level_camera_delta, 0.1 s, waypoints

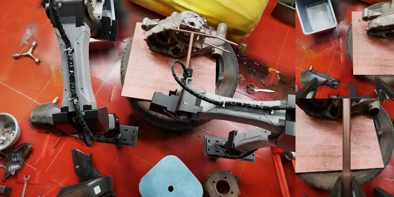R 135 693 289, 17 73 66, 98 -6 -19, 18. L -155 532 444, 7 87 49, 99 0 -14, 93. Camera 1066, 0 93 36, 100 0 0

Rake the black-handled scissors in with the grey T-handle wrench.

R480560470489495510495 L500500500
